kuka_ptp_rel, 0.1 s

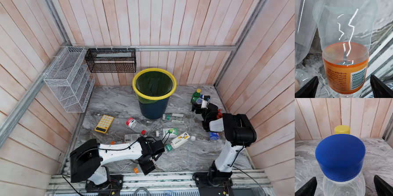R joints -5 109 38 55 -4 -1, 474 -333 100, 97 -1 -26, -2 -100 -1, 90. L joints -69 87 52 -56 1 -9, 80 84 49, -2 2 -100, -86 -50 1, 82. Camera -121 69 891, 63 -2 -77, -3 -100 0

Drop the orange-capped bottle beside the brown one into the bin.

R: PTP_REL {A1 -0.14, A2 -3.63, A3 -3.00, A4 -2.46, A5 -0.06, A6 -0.18}
R: GRIP(90.1)
L: PTP_REL {A1 -0.04, A2 0.37, A3 -0.39, A4 0.21, A5 0.01, A6 0.04}
L: GRIP(82.2)
